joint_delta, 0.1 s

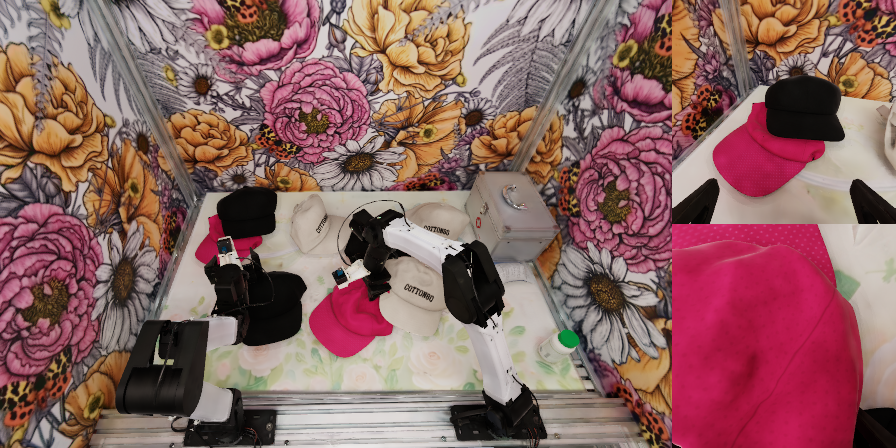R joints 34 129 107 -68 -14 -78, 337 -23 44, -14 20 -97, 92 39 -5, 87. L joints -2 84 21 50 -18 -3, 387 340 134, 94 27 -21, 27 -96 -2, 93. Camera -133 58 866, 65 0 -76, -2 -100 -1

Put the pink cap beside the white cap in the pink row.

R500485497509490507491
